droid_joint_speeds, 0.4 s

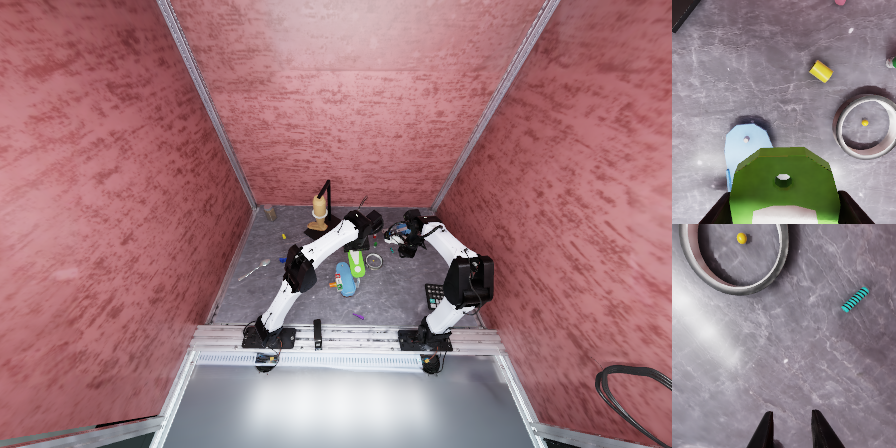R joints 6 99 79 -65 -4 -53, 330 -261 119, 8 6 -99, 86 -51 4, 23. L joints -50 131 134 -84 -12 -56, 330 -31 160, 25 2 -97, 13 -99 1, 60. Camera -130 52 873, 64 0 -77, 1 -100 1

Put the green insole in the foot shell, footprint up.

[-0.04, -0.05, -0.04, 0.01, -0.01, 0.04, 0.77, -0.01, 0.05, 0.06, -0.01, -0.02, -0.10, 0.79]
